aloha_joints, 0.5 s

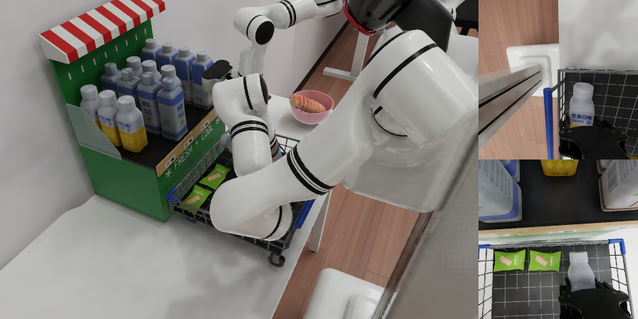R joints 67 96 -135 -73 67 80 -295, 353 -92 131, 6 0 -100, 0 -100 0, 46. L joints -35 -110 116 105 -57 -101 -154, 185 53 139, -18 -28 -94, 98 -4 -18, 49. Camera 6 646 783, 33 -68 -65, -90 -44 0
[-0.610, -1.911, 2.025, 1.833, -0.999, -1.760, -2.684, 0.78, 1.173, 1.679, -2.362, -1.280, 1.172, 1.402, -5.155, 0.74]

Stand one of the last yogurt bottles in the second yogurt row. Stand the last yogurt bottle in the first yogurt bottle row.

[-0.742, -1.879, 2.014, 1.878, -0.981, -1.805, -2.662, 0.10, 1.142, 1.603, -2.379, -1.554, 1.058, 1.420, -4.962, 0.00]
